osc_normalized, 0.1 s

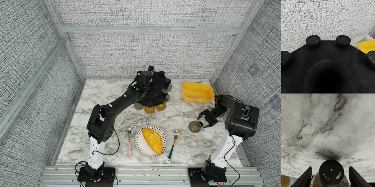R 310 -359 32, -9 41 -91, -88 -46 -12, 61. L 519 -7 245, 84 -36 -40, -39 -92 1, 37. Camera -126 66 888, 63 0 -77, 0 -100 0

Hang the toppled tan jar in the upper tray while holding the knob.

[0.001, -0.001, -0.003, 0.000, 0.000, 0.000, -0.28, 0.000, 0.000, 0.000, 0.000, 0.000, 0.000, 0.32]
